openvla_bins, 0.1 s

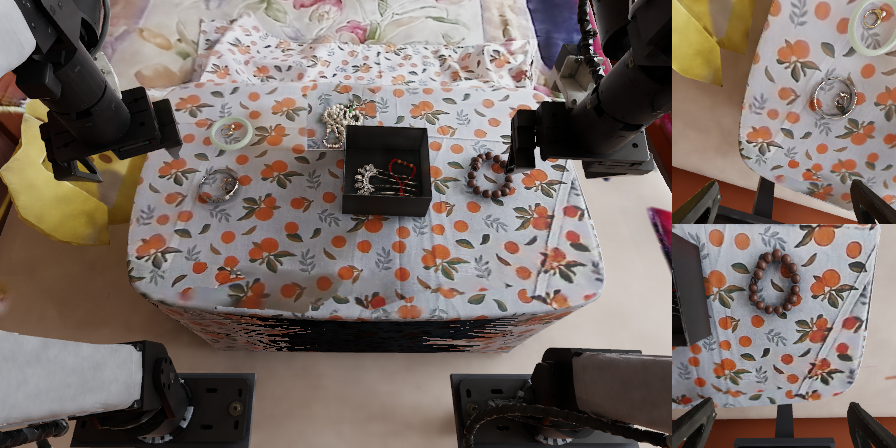R 261 -67 498, 1 31 95, 100 6 -3, 93. L -248 -76 508, -6 34 94, 93 -32 18, 93. Camera 565, 0 -47 -88

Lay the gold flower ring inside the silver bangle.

128 128 128 128 128 128 255 128 128 128 128 128 128 254
